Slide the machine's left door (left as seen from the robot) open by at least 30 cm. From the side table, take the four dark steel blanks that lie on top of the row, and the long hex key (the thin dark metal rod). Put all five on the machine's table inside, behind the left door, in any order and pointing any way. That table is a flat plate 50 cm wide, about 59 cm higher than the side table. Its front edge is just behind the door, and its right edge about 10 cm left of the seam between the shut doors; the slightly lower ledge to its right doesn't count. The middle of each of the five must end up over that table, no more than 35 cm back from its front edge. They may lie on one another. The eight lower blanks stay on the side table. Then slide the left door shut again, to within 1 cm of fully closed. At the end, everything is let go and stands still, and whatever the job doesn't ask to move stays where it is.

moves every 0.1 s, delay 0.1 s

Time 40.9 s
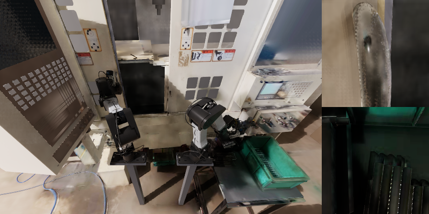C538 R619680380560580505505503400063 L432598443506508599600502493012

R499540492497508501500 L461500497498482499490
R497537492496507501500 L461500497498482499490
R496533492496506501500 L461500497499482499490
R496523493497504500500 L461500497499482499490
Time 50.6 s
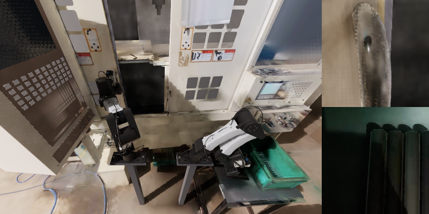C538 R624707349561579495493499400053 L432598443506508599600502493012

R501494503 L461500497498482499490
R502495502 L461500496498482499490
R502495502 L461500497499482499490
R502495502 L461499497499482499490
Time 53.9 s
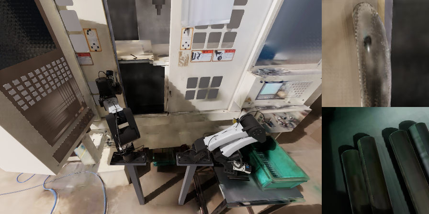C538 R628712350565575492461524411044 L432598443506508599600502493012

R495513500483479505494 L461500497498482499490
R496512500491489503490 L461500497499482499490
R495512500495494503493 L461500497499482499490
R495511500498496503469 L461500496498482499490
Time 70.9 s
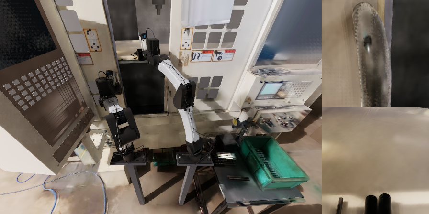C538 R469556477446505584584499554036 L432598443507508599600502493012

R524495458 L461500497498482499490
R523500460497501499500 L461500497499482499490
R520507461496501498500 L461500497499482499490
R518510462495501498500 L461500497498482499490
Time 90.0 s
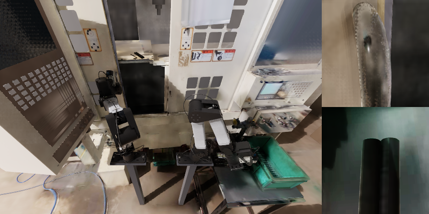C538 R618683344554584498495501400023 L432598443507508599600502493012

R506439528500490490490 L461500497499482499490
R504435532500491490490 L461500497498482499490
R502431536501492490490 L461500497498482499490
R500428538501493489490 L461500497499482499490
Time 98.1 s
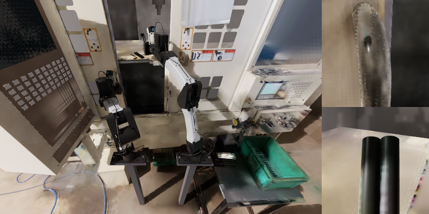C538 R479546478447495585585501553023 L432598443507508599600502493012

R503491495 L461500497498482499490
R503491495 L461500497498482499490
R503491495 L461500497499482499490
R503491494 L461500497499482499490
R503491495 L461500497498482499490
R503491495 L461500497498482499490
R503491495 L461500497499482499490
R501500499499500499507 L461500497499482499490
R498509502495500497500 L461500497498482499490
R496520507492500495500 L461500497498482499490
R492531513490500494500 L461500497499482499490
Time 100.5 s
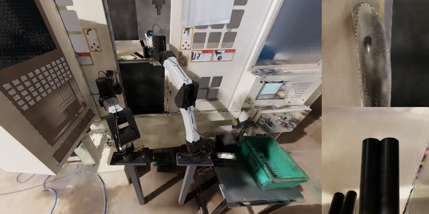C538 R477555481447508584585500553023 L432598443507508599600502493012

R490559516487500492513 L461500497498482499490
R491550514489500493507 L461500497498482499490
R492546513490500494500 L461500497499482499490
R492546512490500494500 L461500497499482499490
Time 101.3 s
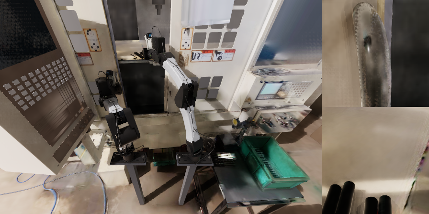C538 R476558482447509584585500553036 L432598443507508599600502493012

R503502494501500500500 L461500497498482499490
R507495483501500501500 L461500497498482499490
R511487473502500502500 L461500497499482499490
R514488460 L461499497499482499490
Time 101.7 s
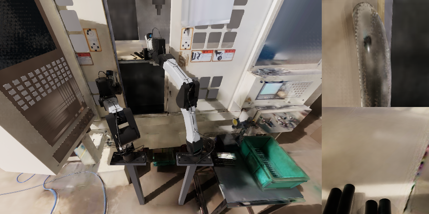C538 R477557481447506585585500553036 L432598443507508599600502493012

R515492454499500500500 L461500497498482499490
R513500454497500498500 L461500497498482499490
R509507456496500498500 L461500497499482499490
R508515459495501497500 L461500497499482499490
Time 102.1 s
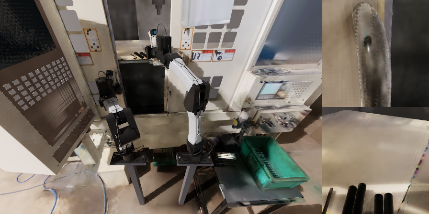C538 R483550469446501584584500554036 L432598443507508599600502493012

R508518466494502497500 L461500497498482499490
R508517470494502497500 L461500497498482499490
R507517474494502496500 L461500497499482499490
R506519477494502496500 L461500497499482499490
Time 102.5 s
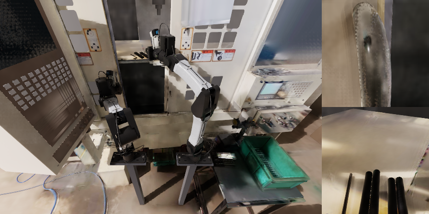C538 R486548454445502584584500555036 L432598443507508599600502493012

R503519485495502497500 L461500497498482499490
R503520488494502497500 L461500497498482499490
R502522490494502496500 L461500497499482499490
R501522490494502496500 L461500497499482499490
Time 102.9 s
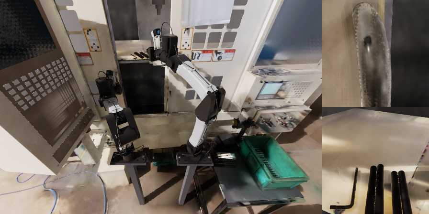C538 R488547449445502584584500555036 L432598443507508599600502493012

R501520491495502497500 L461500497498482499490
R501519492495502497500 L461500497498482499490
R501520492494502497500 L461500497499482499490
R501521492494502497500 L461500497499482499490
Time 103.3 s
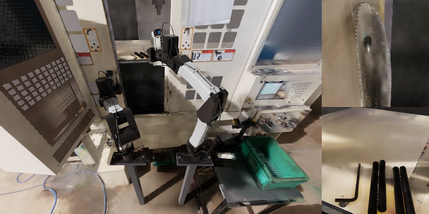C538 R489547445446503584584500554036 L432598443507508599600502493012

R501521493494502497500 L461500497498482499490
R500521496495502497500 L461500497498482499490
R499521499495501497500 L461500497499482499490
R498522501494501496500 L461500497499482499490
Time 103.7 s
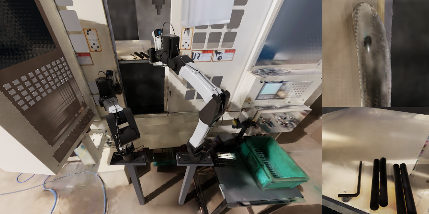C538 R489547443446503584584500554036 L432598443507508599600502493012

R498520501495501497500 L461500497498482499490
R498520501495501497500 L461500497498482499490
R498519501495501497500 L461500497499482499490
R498519501495501497500 L461500497499482499490
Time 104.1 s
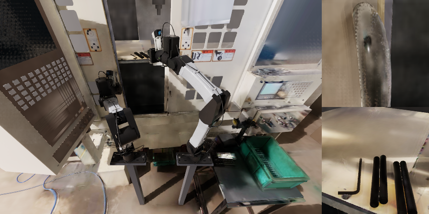C538 R489547443446504584584500554036 L432598443507508599600502493012

R498519501495501497500 L461500497498482499490
R498519501495501497500 L461500497498482499490
R498519501495501497500 L461500497499482499490
R498516501496501498500 L461500497499482499490
R499511500497501499500 L461500497498482499490
R500505500 L461500496498482499490
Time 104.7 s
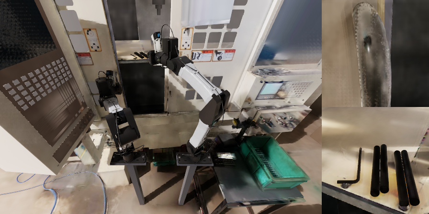C538 R489551443447508584584499554036 L432598443507508599600502493012

R500503499 L461500497499482499490
R500502499 L461500497499482499490
R500502499 L461500497498482499490
R500502499 L461500497498482499490
R500502499 L461500497499482499490
R500502499 L461500497499482499490
L461500497498482499490
L461500497498482499490
L461499497499482499490
L461500497499482499490
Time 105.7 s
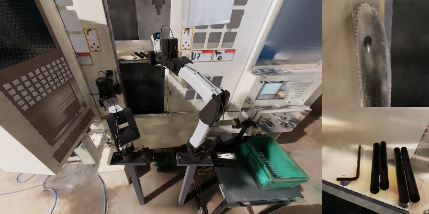C538 R489552443447508584585500553036 L432598443507508599600502493012

L461500496498482499490
L461500497498482499490
L461500497499482499490
L461500497499482499490
R512501498499502499500 L474500498498486499490
R523503495498505498500 L487500499498490499490
R535502493497507499500 L502500500499494499490
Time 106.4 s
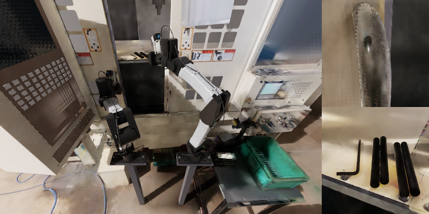C538 R490553442447511584585500553036 L432598443506508599600502493012

R543499494498509499500 L516500502499498499490
R546499496497511499500 L529500503499503499490
R532500499498508499500 L528500503499506499490
R531503500497508499506 L543500503499512499490
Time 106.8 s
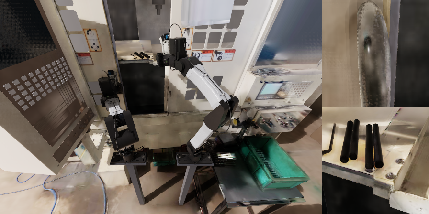C538 R503554438455515588589500546036 L432598443498509600600502502012

R535507500496509499506 L556500504499516499490
R543508499495511498500 L567500505500519499490
R531503499498508500500 L562500505500520499490
R531503499498507500513 L564500505500521499490
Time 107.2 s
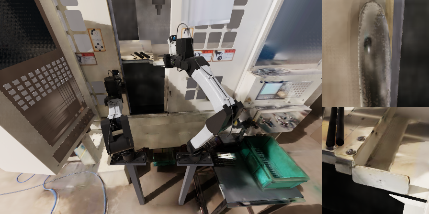C538 R514556437464521591593500537041 L439598444495510599600502505012

R534509501496508499513 L566500505500521499490
R540513501494510499507 L568500504500520499490
R526508501496506499500 L560500504499520499490
R526508500496506500516 L563500504499520499490
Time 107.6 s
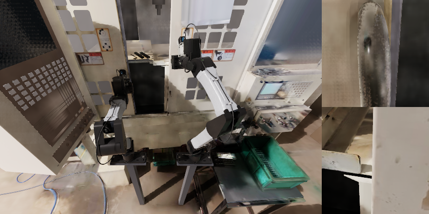C538 R527558436476525594597500525054 L449598445497510599600502503012

R530511501495506500516 L567500504500520499490
R532512501495507500507 L567500504500519499490
R528510500495506500512 L572500503499519499490
R525510500495505500512 L575500503499520499490
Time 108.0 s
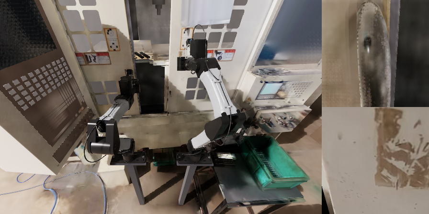C538 R538562435486530594599500515073 L460598446499509600600502501012

R524510502496505499506 L575499503499520500490
R519507502497503499508 L577499503499520500490
R516507502497502499508 L579499502499520500490
R514507502497501499500 L581498502499520500490
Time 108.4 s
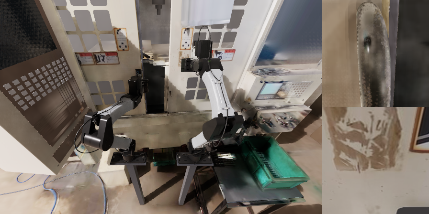C538 R546564435493534594600501507085 L471598447500509600600502500012

R509505502 L570498501499520500490
R506504502499499499500 L571498500499520500490
R505504502499499499500 L573499501499520500490
R506504502 L576499501499519500490
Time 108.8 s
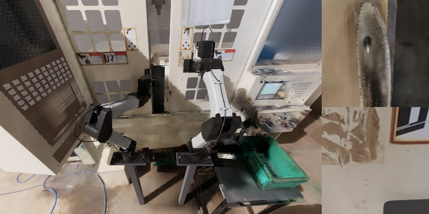C538 R551566435497536593600501503089 L486598449502509600600502498012

R504503503 L566500500499519500490
R501502503 L568500500499519501490
R499501503 L571499500499519501490
R499501503 L565499499498518501490
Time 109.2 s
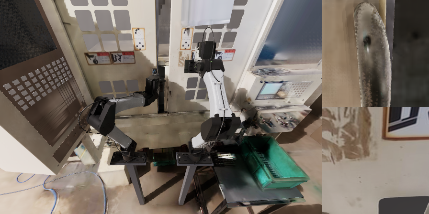C538 R552566434497536593600501502089 L497598450504508600600502496012

R500501503 L568499499498519501490
R500501503 L570499498499519501490
R499501503 L569499497499520501490
R500501503 L569500496499520501490
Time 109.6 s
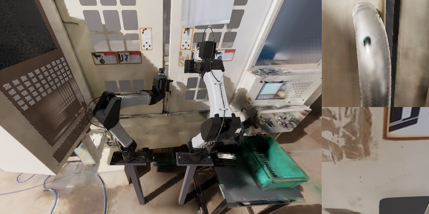C538 R552566434497536593600501503089 L507598451505509599600502495012

R500501503 L562499495499521501490
R500501503 L557500494499521501490
R500501503 L551499493499520501490
R500500503 L549500493499519501490
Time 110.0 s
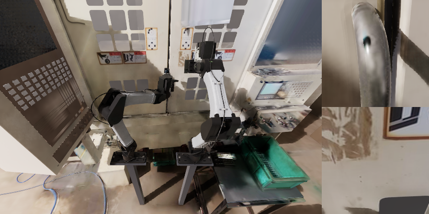C538 R552567434497537593600501503089 L514598451506509599600502493012

R500500503 L548499493499519501490
R500500503 L549500492499519501490
R500500503 L542499493499517501509
R500500503 L537499494499515501500
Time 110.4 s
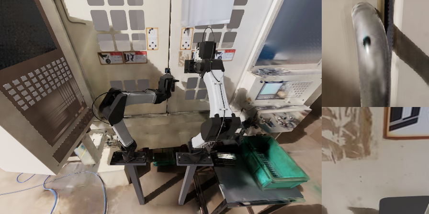C538 R552567434497537593600501503089 L515598451506509599600502494012

R499500503 L527499496499511501518
R499500503 L517499498499507501518
R499500503 L505499496499502501529
R500500503 L493498496499497501520
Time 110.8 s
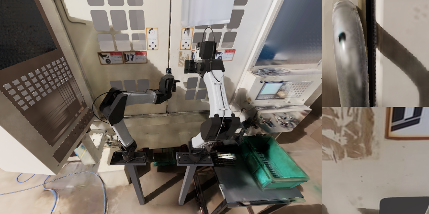C538 R552567434496537593600500504089 L517598451509509599600502491029

R500500503 L490496482500497500527
R500500503 L489493470501498499518
R500500503 L490491469501498499508
R500500503 L489492473500497499514
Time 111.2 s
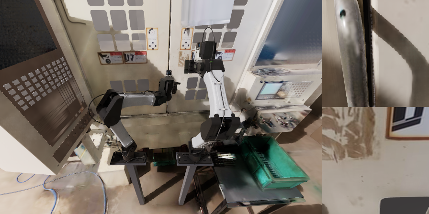C538 R552567434496537593600500504089 L517599446510510599599504490066

R500500503 L490497477500497499514
R500500503 L491499480500497499506
R500500503 L492499486500497499500
R500500502 L492499489499497500509
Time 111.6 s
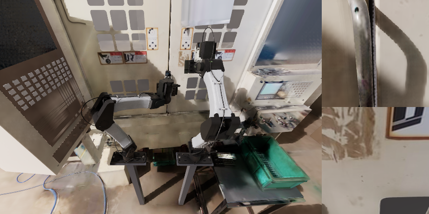C538 R552567435496537593600500504089 L515596436510509599599503490080

L493500490499497500509
L494499490
L494499490
L494500492
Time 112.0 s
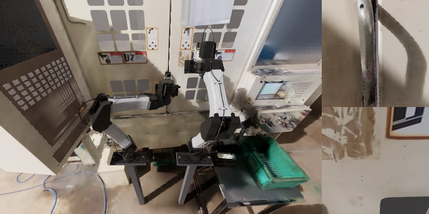C538 R552567435496537593600500504089 L514596433509509599600503491088

L494500492
L495500492
L495500494
L495500497
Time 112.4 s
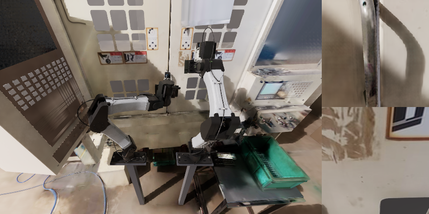C538 R552567435496537593600500504089 L514596430509509599600503491088

L496501499
L497502499
L497502499
L497502499
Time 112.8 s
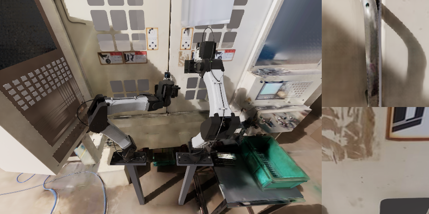C538 R552567435496537593600500504089 L513595430508509599600503492088

L497502500
L497501500
L498501500
L498500500
L498500500
L498500500
L498500500
L498500500
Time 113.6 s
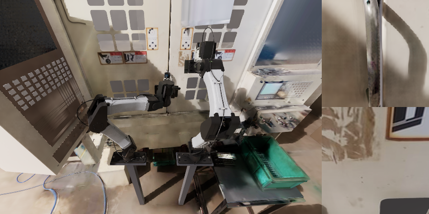C538 R552567435496537593600500504089 L513596430508509599600503492088

L498500500
hold
hold
hold
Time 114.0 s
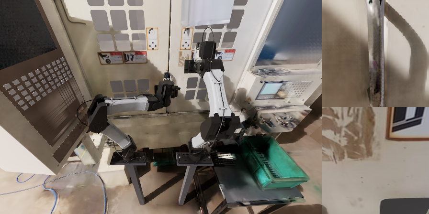C538 R552567435496537593600500504089 L513596430507509599600503493088

hold
hold
hold
hold
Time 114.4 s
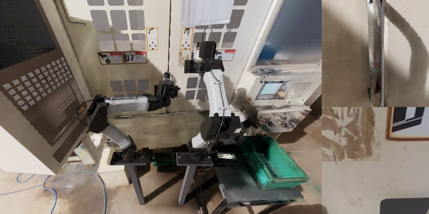C538 R552567435496537593600500504089 L513596430507509599600503493088

hold
hold
hold
hold
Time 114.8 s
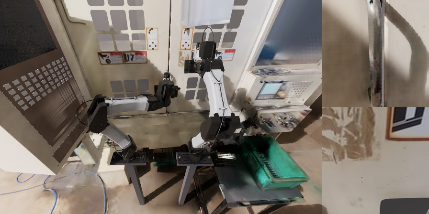C538 R552567435496537593600500504089 L513596429507509599600503493088

hold
hold
hold
hold
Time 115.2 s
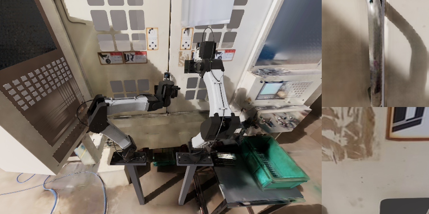C538 R552567435496537593600500504089 L513596429507509599600503493088

done
